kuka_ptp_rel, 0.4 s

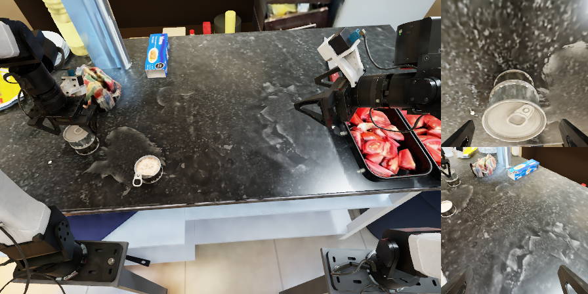R joints 4 68 45 -21 -41 -32, 308 -174 197, 49 70 -51, 82 -58 -1, 93. L joints 14 100 69 -61 0 14, 291 381 72, -3 -1 -100, -1 -100 1, 94. Camera -80 -1 562, 56 3 -83, 3 -100 -1

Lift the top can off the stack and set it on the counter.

R: GRIP(94.3)
L: PTP_REL {A1 -0.03, A2 0.63, A3 -2.00, A4 2.59, A5 0.00, A6 -0.04}
L: GRIP(94.6)
